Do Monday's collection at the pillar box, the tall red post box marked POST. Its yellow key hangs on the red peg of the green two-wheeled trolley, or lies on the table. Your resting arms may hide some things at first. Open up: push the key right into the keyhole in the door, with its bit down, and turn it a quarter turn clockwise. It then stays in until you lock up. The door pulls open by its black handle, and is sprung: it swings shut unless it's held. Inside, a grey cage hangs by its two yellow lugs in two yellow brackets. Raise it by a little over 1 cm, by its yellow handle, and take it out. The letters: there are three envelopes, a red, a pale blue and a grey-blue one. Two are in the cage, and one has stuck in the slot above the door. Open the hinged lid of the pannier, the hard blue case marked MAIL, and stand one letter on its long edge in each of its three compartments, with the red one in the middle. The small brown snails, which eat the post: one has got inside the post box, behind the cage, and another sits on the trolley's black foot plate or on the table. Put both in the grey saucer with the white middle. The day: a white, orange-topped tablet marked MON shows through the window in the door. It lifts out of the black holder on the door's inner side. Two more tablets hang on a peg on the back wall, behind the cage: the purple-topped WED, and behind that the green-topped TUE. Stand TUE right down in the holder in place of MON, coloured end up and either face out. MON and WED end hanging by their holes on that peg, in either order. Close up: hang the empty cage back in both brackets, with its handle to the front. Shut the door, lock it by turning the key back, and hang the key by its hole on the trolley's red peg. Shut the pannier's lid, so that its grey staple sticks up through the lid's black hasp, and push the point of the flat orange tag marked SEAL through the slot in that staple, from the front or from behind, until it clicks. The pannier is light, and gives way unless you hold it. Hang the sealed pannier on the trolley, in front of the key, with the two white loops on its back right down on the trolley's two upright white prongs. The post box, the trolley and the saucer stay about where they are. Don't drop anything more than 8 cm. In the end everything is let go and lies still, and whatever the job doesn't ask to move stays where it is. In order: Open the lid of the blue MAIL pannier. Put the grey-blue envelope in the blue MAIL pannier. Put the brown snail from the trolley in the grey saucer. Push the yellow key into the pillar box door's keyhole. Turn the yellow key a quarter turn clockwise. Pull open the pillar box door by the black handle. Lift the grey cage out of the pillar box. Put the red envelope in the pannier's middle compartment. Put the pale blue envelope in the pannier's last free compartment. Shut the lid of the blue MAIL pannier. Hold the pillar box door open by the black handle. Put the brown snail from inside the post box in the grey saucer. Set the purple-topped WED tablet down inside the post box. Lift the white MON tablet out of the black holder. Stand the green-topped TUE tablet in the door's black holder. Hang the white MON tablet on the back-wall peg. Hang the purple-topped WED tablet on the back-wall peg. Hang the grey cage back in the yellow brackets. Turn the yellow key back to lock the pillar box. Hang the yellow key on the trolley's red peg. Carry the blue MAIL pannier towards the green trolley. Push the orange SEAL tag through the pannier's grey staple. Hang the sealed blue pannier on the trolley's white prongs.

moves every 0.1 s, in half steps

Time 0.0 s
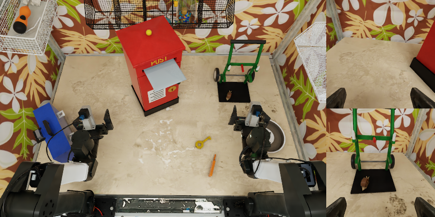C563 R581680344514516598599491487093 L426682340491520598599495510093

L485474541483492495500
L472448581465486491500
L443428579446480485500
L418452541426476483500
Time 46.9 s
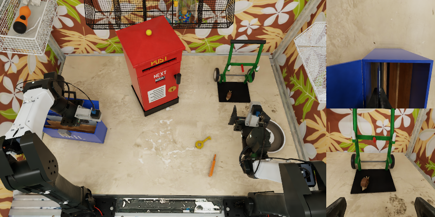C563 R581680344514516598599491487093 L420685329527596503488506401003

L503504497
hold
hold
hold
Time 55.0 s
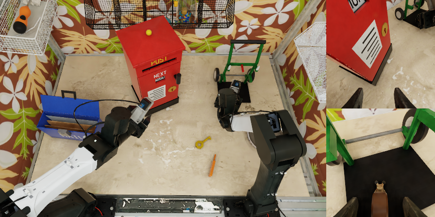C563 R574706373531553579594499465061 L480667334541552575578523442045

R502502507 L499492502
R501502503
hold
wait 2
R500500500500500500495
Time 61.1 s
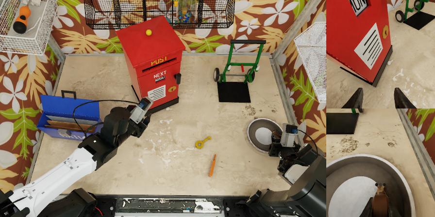C563 R616705323506554584600497495017 L480666334541550576579522442045

R477504495501494504500
R478504495501494504500
R478504495501494504500
R478504495501494504500
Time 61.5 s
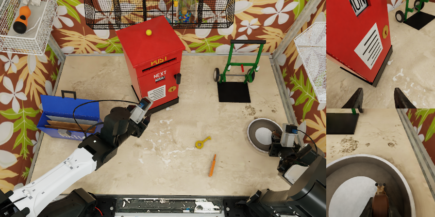C563 R616705323506553584600497495017 L480666334541550576579522442045

R477506495498494506500
R477506495498494506500
R480504496499494504500
R480506496499496504500
R480506496499496504500
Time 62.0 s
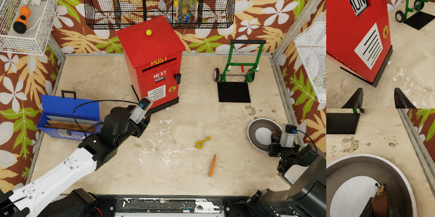C563 R615705323505553584600497496017 L480666334541550576579522442045

R480504496499496504500
R485502495
R485502495
R485502495
R485502495
R485502495
R485502495
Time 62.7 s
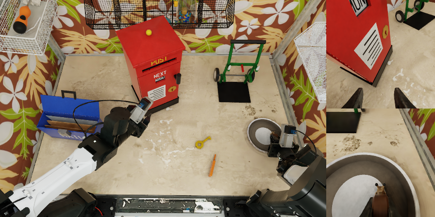C563 R615706322504554584600497496017 L480666334541550576579522442045

R488502498
R492500499
R494500500
R496500499
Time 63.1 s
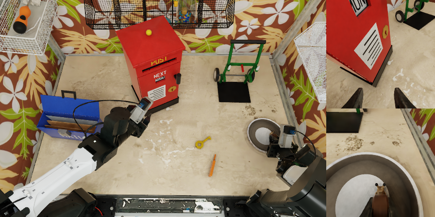C563 R614706322504553584600498497017 L480666334541550576579522442045

R496500499
R496502499499500502522
R496502499499500502522
R496502499499500502513
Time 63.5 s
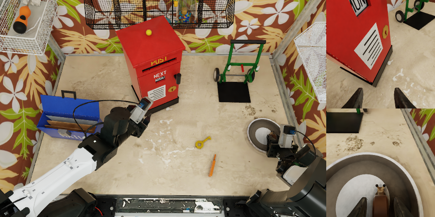C563 R614706322503553585600498497038 L480666334541550576579522442045

R496502499
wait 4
R497464482
R498428466
R461428483484510510500
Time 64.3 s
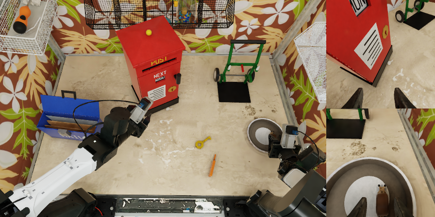C563 R613697321505550586600495497038 L480666334541550576579522442045

R424460507464518522500
R387508519444534539500
R393532506432558543500
R406530487432580537500
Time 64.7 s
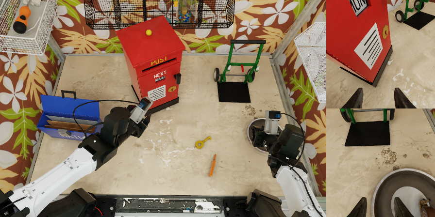C563 R589692327497566575600508498038 L480666334541550576579522442045

R412514478437592526500
R415508471447598515518
R419506464455598504518
R420506456466596493509
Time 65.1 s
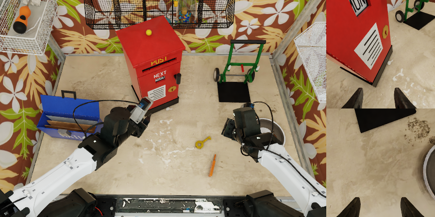C563 R564692326506585553594513467055 L480666334541550576579522442045

R420502456477590486500
R421500452487584481500
R423498450497580478500
R441496448502574473500
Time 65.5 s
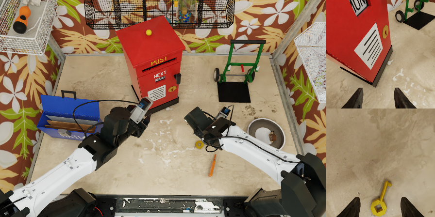C563 R541694320522589539580506441055 L480666334541550576579522442045

R455496450507566473500
R480492456509558473500
R494488465510548474500
R516484478510534476500
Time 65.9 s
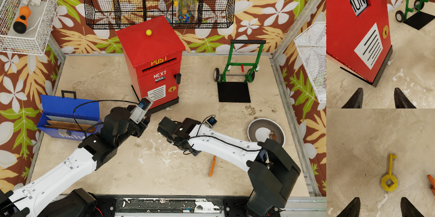C563 R530695314534588533565503424055 L480666334541550576579522442045

R530484491509522478500
R539484498507514479500
R535484503504508480500
R532486506504504480500
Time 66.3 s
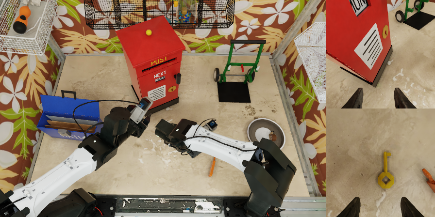C563 R531695312537587531559504420055 L480666334541550576579522442045

R529486507504502480500
R527486507504502480500
R527486507504502480500
R527486507504502480500
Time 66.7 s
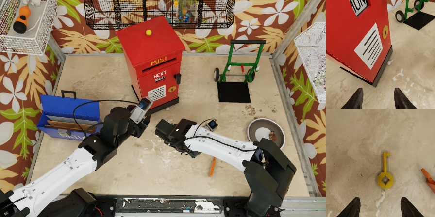C563 R531695312538587531559504419055 L480666334541550576579522442045

R527486509504502480500
R527486509504500480500
R527486509504500480500
R527488507504500480500
R527488507504500480500
R527488507504500480500
R527488507504500480500
R527488507504500480500
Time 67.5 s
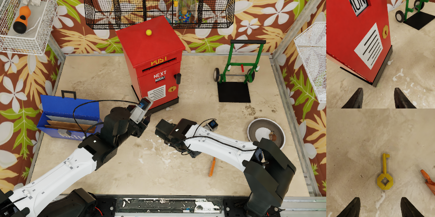C563 R532695312539586532559503419055 L480666334541550576579522442045

R523488505503500484500
R517492505502500488500
R511494504501500492500
R508496502
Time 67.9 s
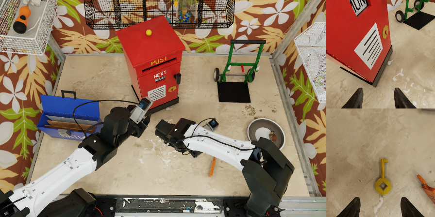C563 R533694313543584533559501419055 L480666334541550576579522442045

R508496502
R506498500
R506498502
R506498502
R510516503
R513536504499498497500
R518554504
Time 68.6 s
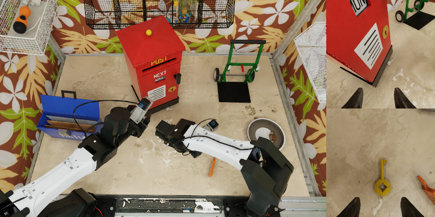C563 R534696313544583533559500419055 L480666334541550576579522442045

R515560505499496497500
R510546509
R503536511
R501532511
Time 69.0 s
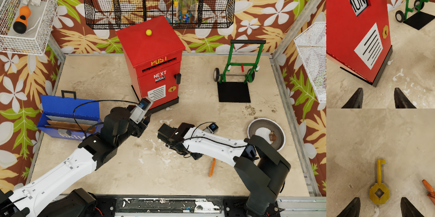C563 R536702312544583533560500420055 L480666334541550576579522442045

R504534508
R505534506
R505530504
R505526506
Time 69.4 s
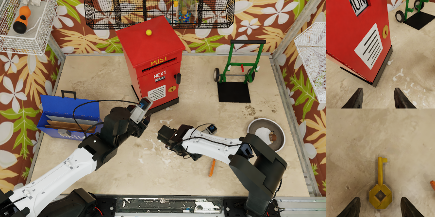C563 R535706313544584533560500420055 L480666334541550576579522442045

R507526504
R507528504
R507524504
R507518504
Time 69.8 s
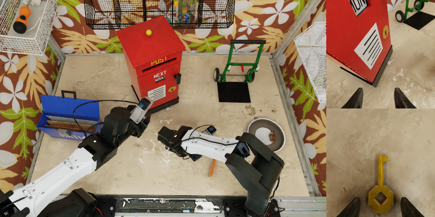C563 R535709313544584533560500420055 L480666334541550576579522442045

R507510504
R510508503
R510508501
R510508501
R510508501
R510508501
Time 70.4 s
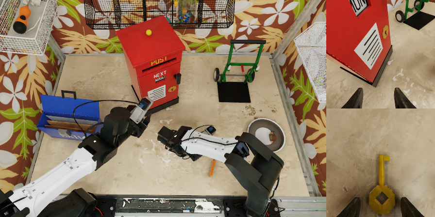C563 R535709313544584533560501420055 L480666334541550576579522442045

R510508501
R510506503
R508504502
R508504502
R506504502
R506504502
R506504502
R506504502
R506504502
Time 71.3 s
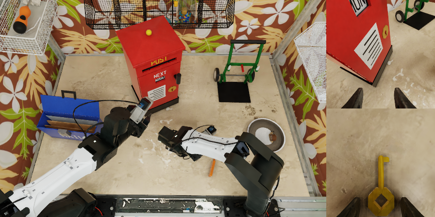C563 R536709313544583533560500420055 L480666334541550576579522442045

R506504502
R504504501
hold
hold
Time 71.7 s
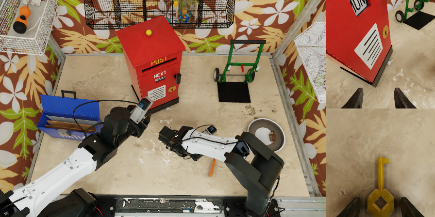C563 R536710313544583533560500420055 L480666334541550576579522442045

hold
R501502498500498500494
R501500498500498500494
R501500498500500500488
R499502497498500499488
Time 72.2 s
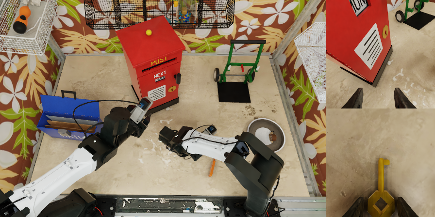C563 R536710314545583534561500421043 L480666334541550576579522442045

R499500497497500501488
R499500496497500501488
R499500496497500501488
R499502496497500501488
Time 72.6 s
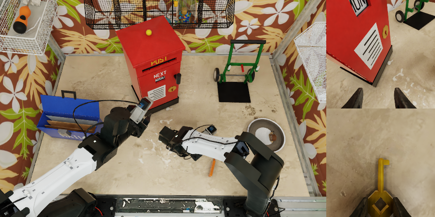C563 R536710314545583534561500421033 L480666334541550576579522442045

R499502496497500501494
R499500496497500501494
R499502496497500501494
R499502496497500501504
R499502496
R499502496
R499502496
R499500496
R499472496
R499444496
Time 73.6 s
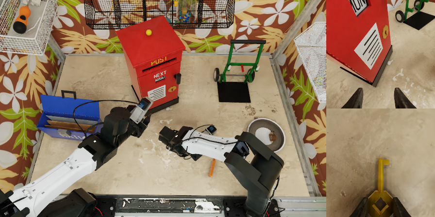C563 R537709313545583534561499421033 L480666334541550576579522442045

R498420499498500506500
R489402507501498515500
R476412522504490539500
R464434533505482558500
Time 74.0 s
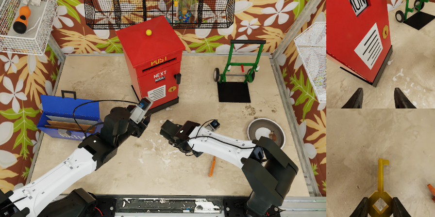C563 R536698316537586536562506422033 L480666334541550576579522442045

R451456541507476571500
R432470548509470578500
R412476554514462582500
R400472558518460588500
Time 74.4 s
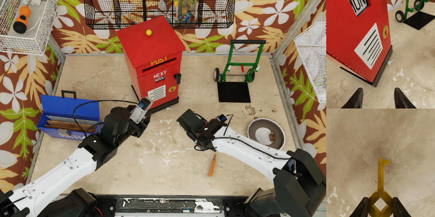C563 R533697321504592539563528428033 L480666334541550576579522442045

R395464561526456590500
R392452562532454592500
R395440559537452594500
R400424558542452593500
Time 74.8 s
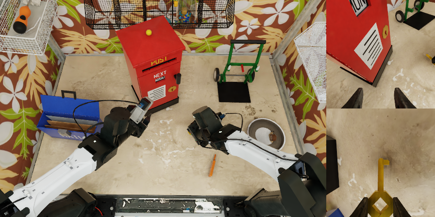C563 R525700326466585541558553438033 L480666334541550576579522442045

R410408551546450592500
R418394547552448592500
R434386536555446591500
R446384525558442588500
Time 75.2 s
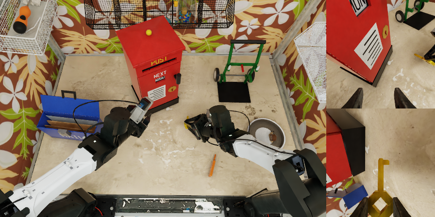C563 R521696332432559544540580455033 L480666334541550576579522442045

R462376509560438582500
R473364500565436579500
R487356489567430574500
R497358478566426569500
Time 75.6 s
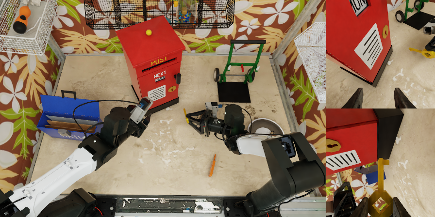C563 R521687335410524535516596476033 L480666334541550576579522442045

R487380489557438552500
R473398506548450534500
R462412526542464520500
R461428536534476513500
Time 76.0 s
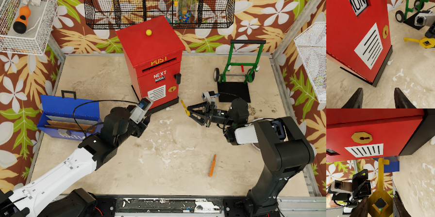C563 R519677340402504521503600493033 L480666334541550576579522442045

R468454521523482507500
R476470503515486505500
R484474491513488504500
R488472490513488504500
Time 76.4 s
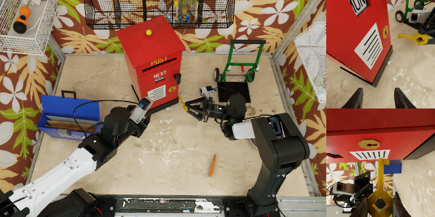C563 R517676342402502520502600496033 L480666334541550576579522442045

R488472490513488504500
R488472490513488504500
R488472492513490504500
R488472492513490504500
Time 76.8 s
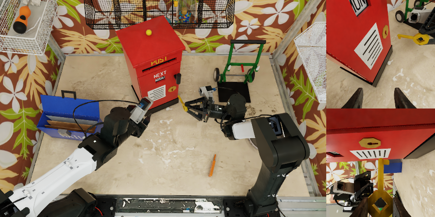C563 R517676342402502518501600496033 L480666334541550576579522442045

R490476493511490504500
R491478495511492504500
R491478495511492504500
R491478495511494504500
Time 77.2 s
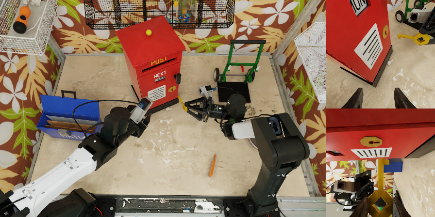C563 R517675342402502517501600496033 L480666334541550576579522442045

R491480495511494504500
R493480496511494504500
R493480496510494503500
R491482495510494503500
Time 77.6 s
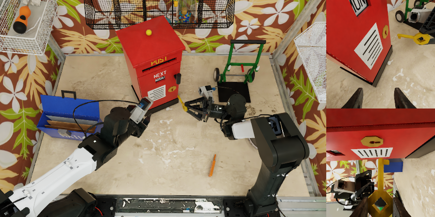C563 R517675342402501517501600496033 L480666334541550576579522442045

R491482495510494503500
R493480496510494503500
R493482496510494501500
R493482496510494501500
R491482495510494501500
R493480496512494502500
R493480496512494502500
R493480496512494502500
R491480495512494502500
R487480500512492502500
R484478505512492502500
R484480503512492502500
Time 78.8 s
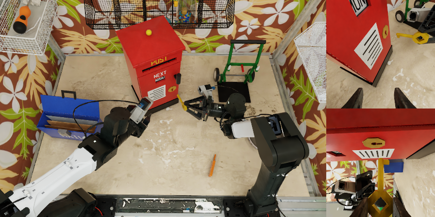C563 R516674342401501517500600497033 L480666334541550576579522442045

R482484503510492501500
R480488502508490502500
R482488503510492501500
R482486505510492501500
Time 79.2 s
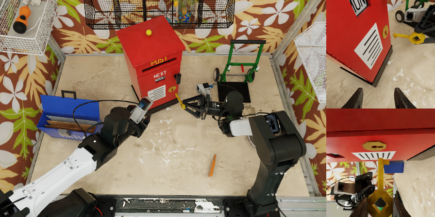C563 R515674344401501515500600498033 L480666334541550576579522442045

R484486505510492501500
R484484505510492501500
R487488500508492501500
R491488495508494502500
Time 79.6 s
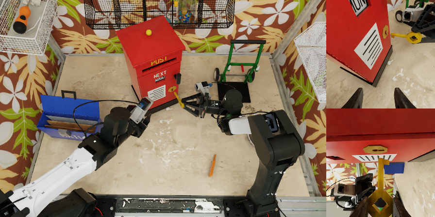C563 R514674345401501515500600498033 L480666334541550576579522442045

R491488495508494502500
R491486495510494501500
R491484495510494501500
R491484495510494503500
R491484495510494503500
R491484495510494501500
R491482495510494501500
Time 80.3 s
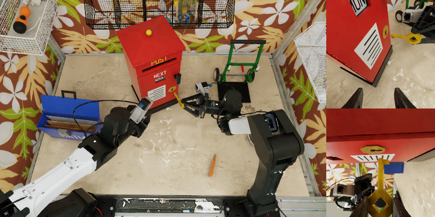C563 R514675345401501515501600497033 L480666334541550576579522442045

R491482495510494501500
R491482495512494502500
R491480495512494502500
R491480495512494502500
R491480495512494502500
R491480495512494502500
R491480495512494502500
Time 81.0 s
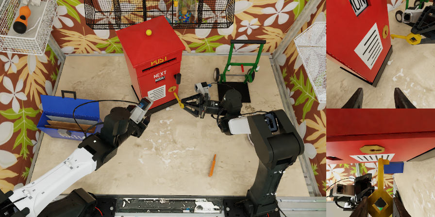C563 R513675345401501514501600497033 L480666334541550576579522442045

R493482496511494504500
R497484497510496503500
R499488497508498502500
R500494500
